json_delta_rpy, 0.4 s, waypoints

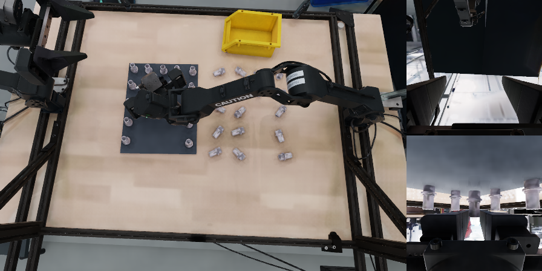R 68 179 48, 69 57 -44, -64 77 -1, 14. L 0 223 362, 0 -100 -4, 100 0 1, 80. Camera -296 -3 768, 28 0 -96, 4 -100 1

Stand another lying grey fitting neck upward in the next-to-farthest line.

{"right": {"position": {"x": -0.2, "y": -0.2, "z": -10.9}, "rotation": {"roll": 0.0, "pitch": 0.1, "yaw": 0.0}, "grip": 0.44}, "left": {"position": {"x": 0.0, "y": 0.0, "z": -0.2}}}
